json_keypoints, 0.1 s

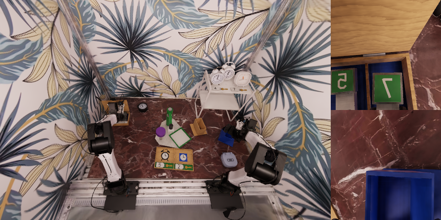R 336 -425 79, 57 8 -82, -45 -81 -39, 84. L 495 376 53, 61 -7 -79, -4 -100 5, 20. Camera -94 68 887, 62 -3 -79, -1 -100 3
{"right": {"points": [268.5, -434.6, 177.5, 359.7, -383.2, 99.1, 313.1, -467.0, 58.9]}, "left": {"points": [421.6, 384.1, 147.8, 494.0, 356.2, 54.1, 495.6, 396.0, 52.0]}}

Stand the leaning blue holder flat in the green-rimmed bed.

{"right": {"points": [270.9, -433.3, 161.6, 361.8, -383.8, 81.6, 313.7, -467.7, 42.8]}, "left": {"points": [425.7, 382.8, 141.3, 499.4, 362.3, 48.0, 500.3, 388.3, 46.6]}}
